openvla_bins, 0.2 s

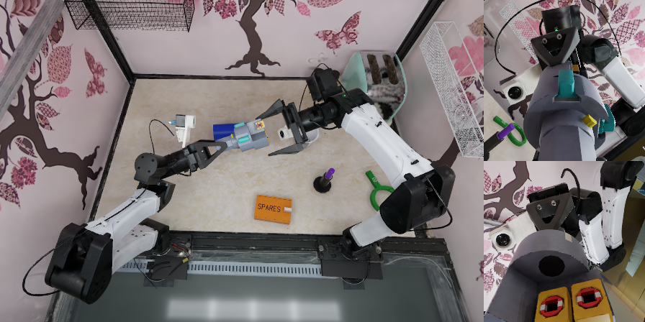R 64 -67 654, -94 34 8, 33 94 -10, 94. L -51 -40 666, 94 -34 -11, -4 21 -98, 34. Camera 875, -2 -46 -89

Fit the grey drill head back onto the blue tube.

122 130 128 128 128 128 255 128 127 128 128 127 128 0
